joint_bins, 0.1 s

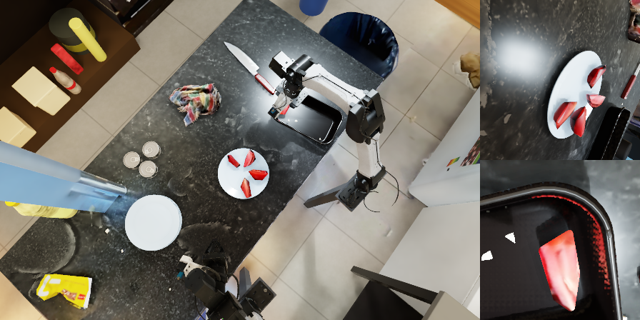R joints -2 123 106 -72 1 -95, 418 -327 90, 0 -2 -100, 100 5 0, 43. L joints -1 45 33 -36 29 -63, 233 225 163, 58 -50 -65, 51 -40 76, 19. Camera 213 137 1143, 16 -16 -97, -71 -71 0

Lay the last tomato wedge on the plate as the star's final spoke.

126 129 129 128 128 125 116 128 128 128 128 128 128 53
